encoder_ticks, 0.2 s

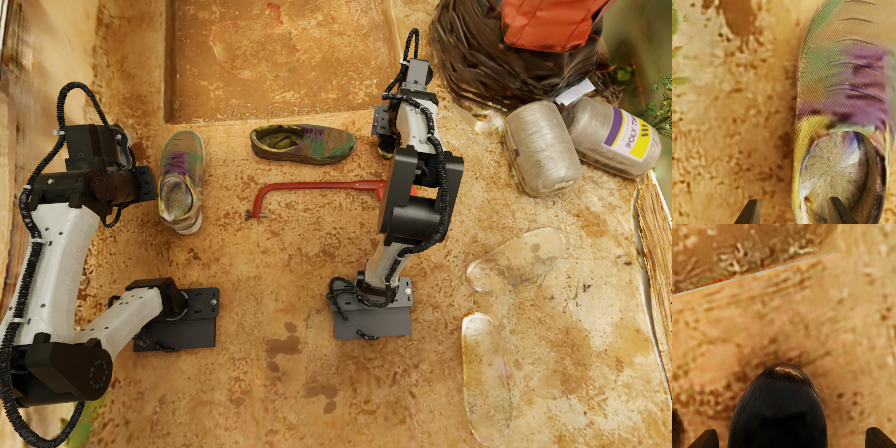R joints -12 106 73 -36 0 -1, 409 -319 71, 36 -7 -93, -19 -98 0, 76. L joints 2 63 53 -56 -7 -6, 247 259 154, 39 14 -91, 17 -98 -7, 35. Camera -36 -118 853, 25 -4 -97, -6 -100 3
1908,3250,2878,1639,2047,2033,76,2069,2766,2647,1408,1970,1985,35

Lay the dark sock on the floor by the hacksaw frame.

1904,3204,2980,1464,2045,2030,76,2069,2766,2647,1408,1970,1985,36
